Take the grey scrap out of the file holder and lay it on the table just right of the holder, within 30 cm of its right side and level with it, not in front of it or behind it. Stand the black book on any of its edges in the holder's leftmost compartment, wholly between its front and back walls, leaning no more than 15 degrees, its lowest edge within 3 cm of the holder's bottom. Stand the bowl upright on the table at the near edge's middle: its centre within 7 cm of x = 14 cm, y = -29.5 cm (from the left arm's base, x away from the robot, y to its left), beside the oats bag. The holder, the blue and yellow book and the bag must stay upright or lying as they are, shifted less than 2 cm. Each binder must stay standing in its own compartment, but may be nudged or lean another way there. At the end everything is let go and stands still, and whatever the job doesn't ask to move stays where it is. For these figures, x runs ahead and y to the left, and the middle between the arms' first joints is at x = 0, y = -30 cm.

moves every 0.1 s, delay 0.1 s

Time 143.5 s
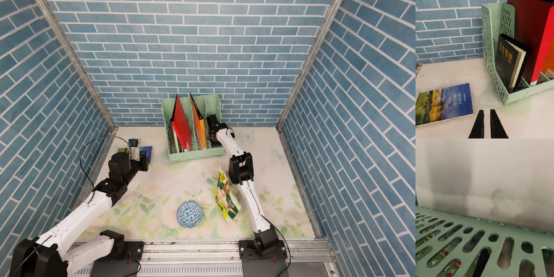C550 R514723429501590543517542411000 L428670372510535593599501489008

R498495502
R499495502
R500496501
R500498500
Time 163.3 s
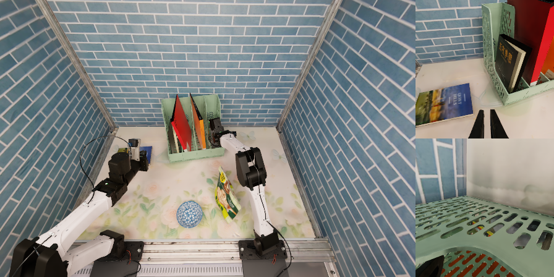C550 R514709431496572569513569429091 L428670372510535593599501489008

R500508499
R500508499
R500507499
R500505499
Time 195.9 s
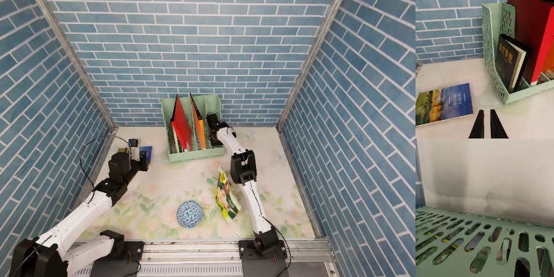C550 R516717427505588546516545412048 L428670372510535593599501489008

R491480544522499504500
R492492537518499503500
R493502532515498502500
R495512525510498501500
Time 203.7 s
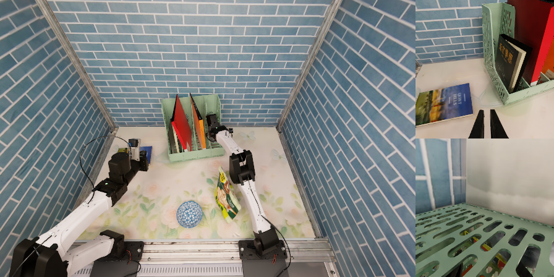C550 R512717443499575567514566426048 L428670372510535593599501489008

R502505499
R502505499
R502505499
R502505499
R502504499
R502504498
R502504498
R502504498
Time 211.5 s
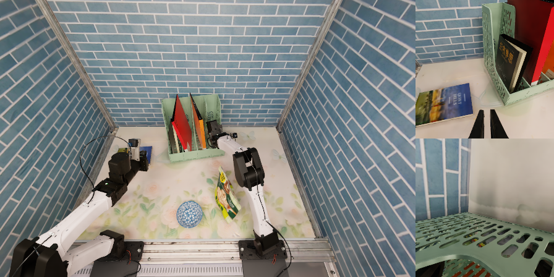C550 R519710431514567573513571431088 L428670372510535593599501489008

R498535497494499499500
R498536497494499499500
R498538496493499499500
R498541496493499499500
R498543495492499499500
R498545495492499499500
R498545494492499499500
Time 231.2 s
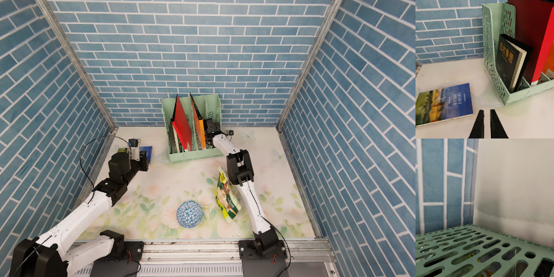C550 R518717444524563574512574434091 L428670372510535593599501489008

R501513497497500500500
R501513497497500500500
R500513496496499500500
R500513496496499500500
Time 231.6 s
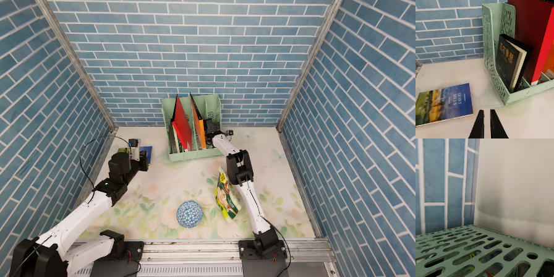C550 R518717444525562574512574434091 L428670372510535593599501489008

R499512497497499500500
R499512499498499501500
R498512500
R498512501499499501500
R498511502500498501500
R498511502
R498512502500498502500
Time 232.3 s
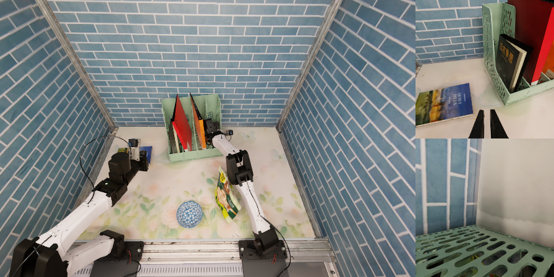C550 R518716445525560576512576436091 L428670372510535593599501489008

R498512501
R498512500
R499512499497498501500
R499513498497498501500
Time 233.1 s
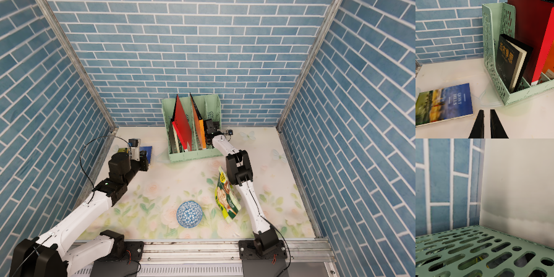C550 R517716447525558577511578438091 L428670372510535593599501489008

R499512497496498500500
R498512497496496501500
R496512497495495503500
R494512497494493504500
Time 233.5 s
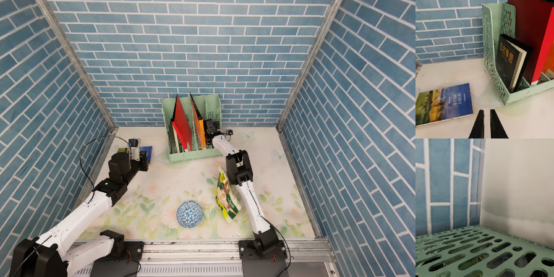C550 R517716447524558578511578438091 L428670372510535593599501489008

R493512496493492504500
R492511496493491505500
R491510496493491506500
R489510495493491506500
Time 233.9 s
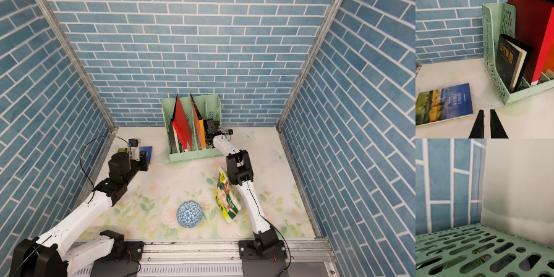C550 R517716448521559578512578438091 L428670372510535593599501489008

R489510494493491507500
R489510494493492506500
R490510493493493506500
R491510493494494505500
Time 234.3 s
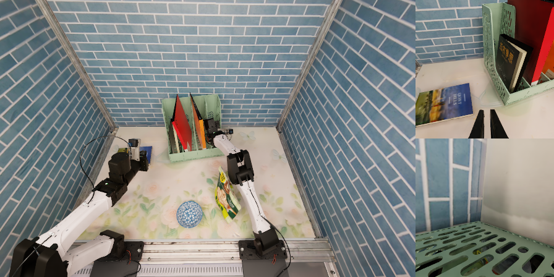C550 R516716448518560578512577438091 L428670372510535593599501489008

R491510493494494505500
R491510493494494504500
R491510493494494504500
R491510493494494504500
R491510493494495504500
R490508494495494505500
R489506494495494505500
R488504495496494506500
R487502496497493506500
R486499497498493507500
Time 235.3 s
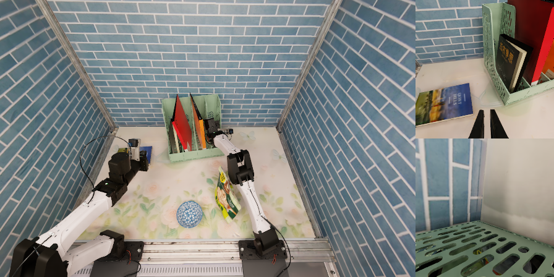C550 R516716448517560578512577438091 L428670372510535593599501489008

R486498497498493507500
R485496497498493507500
R485494498499493507500
R485494498499493507500
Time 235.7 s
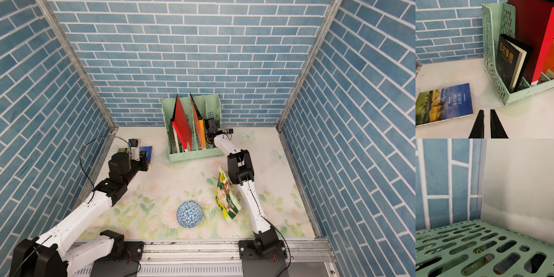C550 R516716448515561578513577438091 L428670372510535593599501489008

R486495498499494506500
R487495498499494506500
R488494498499495506500
R488494498499495506500
R488494498500495506500
R488495498500495506500
R488495498499495506500
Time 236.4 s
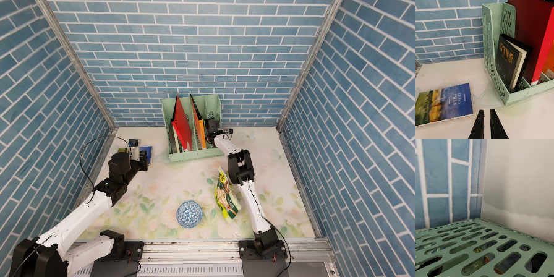C550 R515716448514561578513577438091 L428670372510535593599501489008

R489495498499495506500
R489495498499495506500
R488495498499495505495
R488495498499495506495
R488495498499495506495
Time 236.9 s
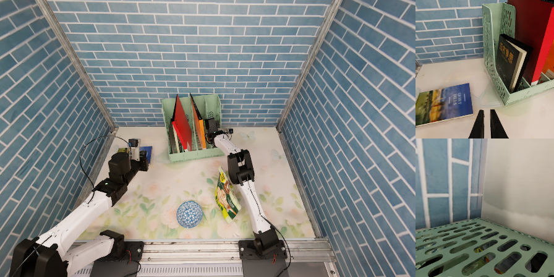C550 R515716448514561578513577438088 L428670372510535593599501489008

R489495498499495506495
R488495498499495505495
R488494498499495505495
R488495498499495506500
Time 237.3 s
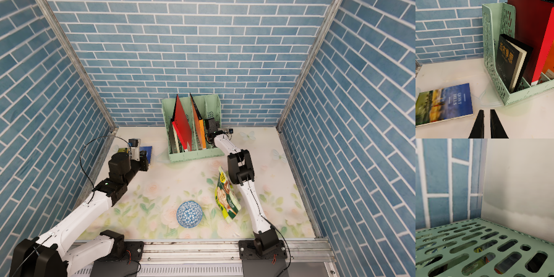C550 R515716448514561578513577438081 L428670372510535593599501489008

R489495498499495506500
R489495498499495506500
R489495498499495506500
R488495498499495506500
R488495498499495506495
R488495498499495505495
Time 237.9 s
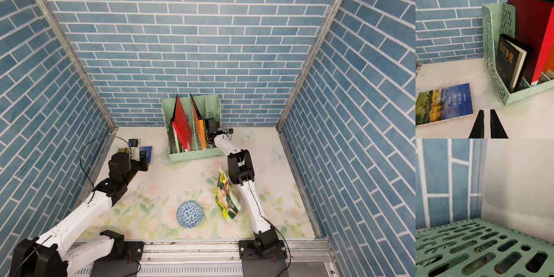C550 R515716448514561578513577438078 L428670372510535593599501489008

R488495498499495505495
R488495498499495506495
R489495498499495506495
R489495498499495506495
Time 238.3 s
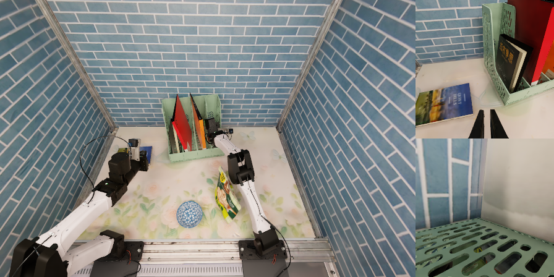C550 R515716448514561578513577438070 L428670372510535593599501489008

R489495498499495506495
R488495498499495506500
R488495498499495505500
R488495498499495505500
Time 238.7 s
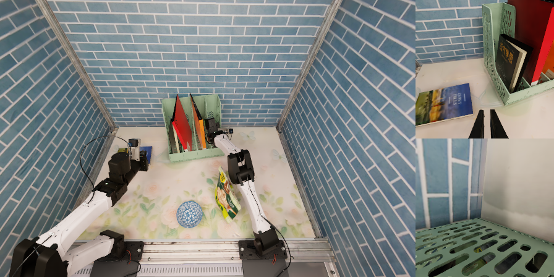C550 R515716448514561578513577438064 L428670372510535593599501489008

R488494498499495506500
R489495498499495506500
R489495498499495506495
R489495498499495506495
R488495498499495506495
R488495498499495506495
R488495498499495505495
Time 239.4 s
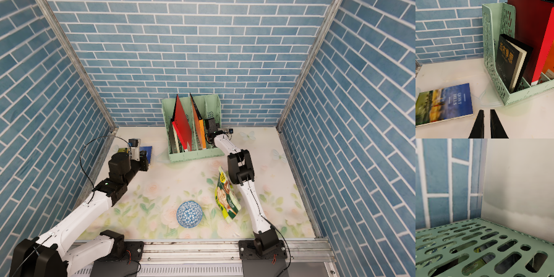C550 R515716448514561578513577438058 L428670372510535593599501489008

R488495498499495505495
R488495498499495506495
R489495498499495506500
R489495498499495506500
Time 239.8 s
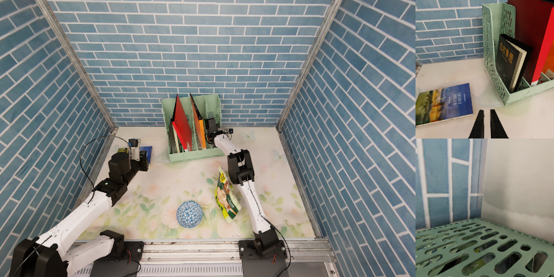C550 R515716448514561578513577438051 L428670372510535593599501489008

R488495498499495505500
R488495498499495506500
R488495498499495506500
R489495498499495506500
R488495498499495505500
R488495498499495505500
R488495498499495506500
R489495498499495506500
R489495498499495506500
R489495498499495506500
R488495498499495506500
R488495498499495506495
R488495498499495505495
R488495498499495505495
R488495498499495505495
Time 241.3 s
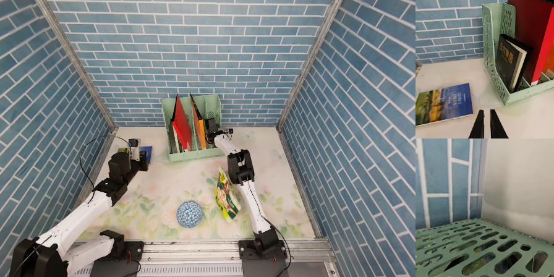C550 R515716448514561578513577438045 L428670372510535593599501489008

R489495498499495506495
R489494498499495506495
R489495498499495506495
R489495498499495506495
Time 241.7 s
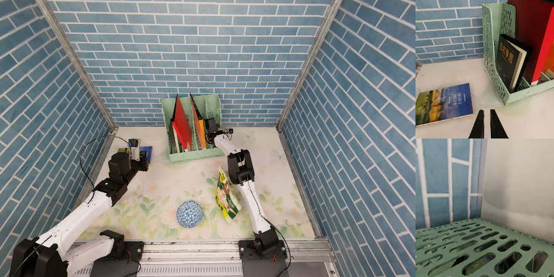C550 R515716448514561578513577438038 L428670372510535593599501489008

R488495498499495506500
R488495498499495506500
R488495498499495505500
R488495498499495505500
R488495498499495505500
R489495498499495506495
R489495498499495506495
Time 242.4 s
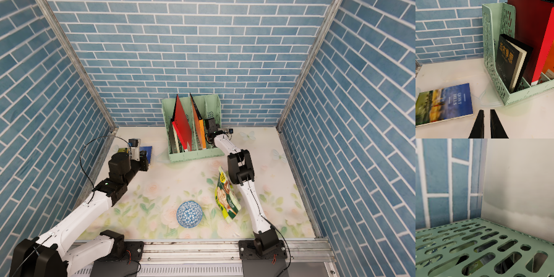C550 R515716448514561578513577438033 L428670372510535593599501489008

R489495498499495506495
R488495498499495506495
R488495498499495506495
R488495498499495505495
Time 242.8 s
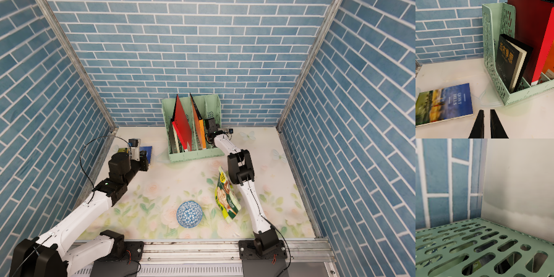C550 R515716448514561578513577438026 L428670372510535593599501489008

R488495498499495505500
R489495498499495506500
R489495498499495506500
R489495498499495506500
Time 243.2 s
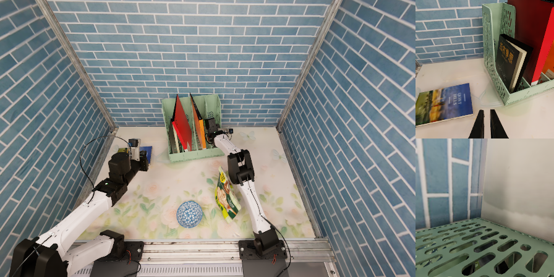C550 R515716448514561578513577438022 L428670372510535593599501489008

R488495498499495505500
R488495498499495505500
R489495498499495506500
R489495498499495506500
R489495498499495506500
R488495498499495506500
R488495498499495506500
R488495498499495505500
R488495498499495505500
R488495498499495505495
R489495498499495506495
R489495498499495506495
R489495498499495505500
R488495498499495506500
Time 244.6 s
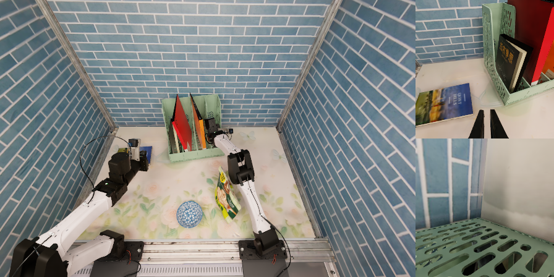C550 R515716448514561578513577438016 L428670372510535593599501489008

R489495498499495506500
R489495498499495506500
R488494498499495505495
R488495498499495505495
R488495498499495506500
R489495498499495506509
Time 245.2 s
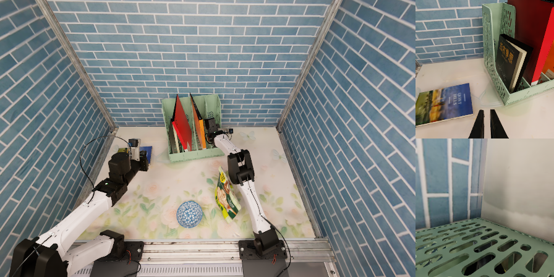C550 R515716448514561578513577438013 L428670372510535593599501489008

R489495498499495506500
R488495498499495505500
R488495498499495505500
R488495498499495506500
R489495498499495506500
R489495498499495505500
R489495498499495505500
R488495498499495506500
R489495498499495506500
R489495498499495505500
R488495498499495505500
R488495498499495505500
R489495498499495506500
R489495498499495506500
R489495498499495506500
R488495498499495505500
R488495498499495505500
R488495498499495506500
R489495498499495506500
R489495498499495505500
R488495498499495505500
R488495498499495506500
R489495498499495506500
R492491496499496504500
R494488493500497503500
R496484491500498502500
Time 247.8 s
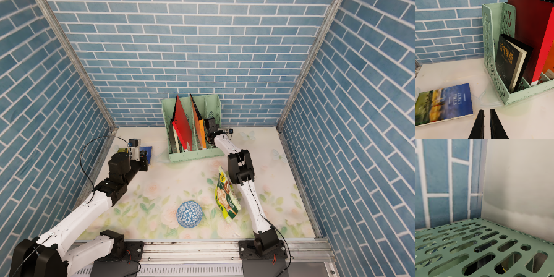C550 R515716448513561578513577438013 L428670372510535593599501489008

R500481489500499501500
R501478491
R501477492500500501500
R500476494
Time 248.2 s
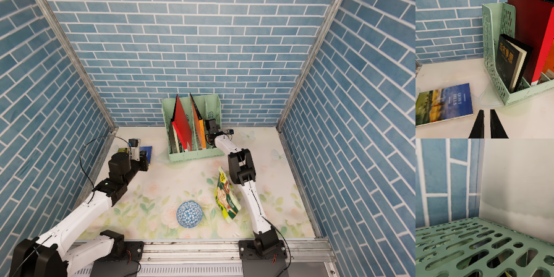C550 R516716446513561578513577438013 L428670372510535593599501489008

R500476495
R500476495
R500476495
R500476495
R500476495
R499476497
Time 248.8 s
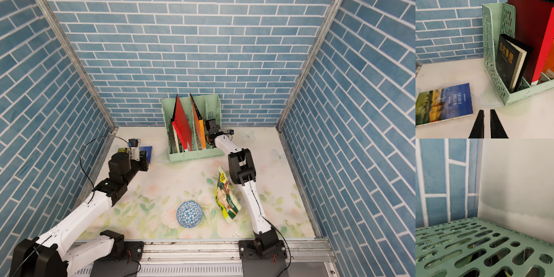C550 R516716445513562577513576436013 L428670372510535593599501489008

R499478499
R499480502504501501500
R499481504505501501500
R499482506505501501500
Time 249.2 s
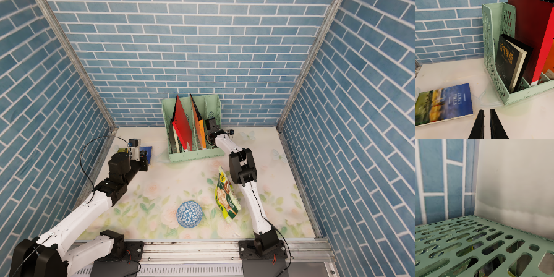C550 R516714443513565575513574434013 L428670372510535593599501489008

R499487506505501501500
R499490506504501500500
R499491505504501500500
R499491505504501501500
